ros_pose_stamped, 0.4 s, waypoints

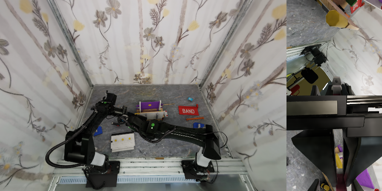R 243 98 213, 74 28 -62, 68 -35 65, 41. L 257 110 213, -4 -91 -41, 69 -32 65, 11. Camera -127 63 893, 64 -2 -77, -1 -100 1
right_pose: {position: {x: 0.2426, y: 0.0981, z: 0.2128}, orientation: {x: 0.707, y: 0.556, z: 0.418, w: 0.131}}
right_gripper: {position: 0.0411}
left_pose: {position: {x: 0.2572, y: 0.1100, z: 0.2134}, orientation: {x: 0.784, y: 0.300, z: -0.217, w: 0.499}}
left_gripper: {position: 0.0109}

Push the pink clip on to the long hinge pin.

right_pose: {position: {x: 0.2390, y: 0.0958, z: 0.2217}, orientation: {x: 0.709, y: 0.561, z: 0.406, w: 0.137}}
right_gripper: {position: 0.0415}
left_pose: {position: {x: 0.2656, y: 0.1167, z: 0.2027}, orientation: {x: 0.796, y: 0.312, z: -0.192, w: 0.481}}
left_gripper: {position: 0.0000}
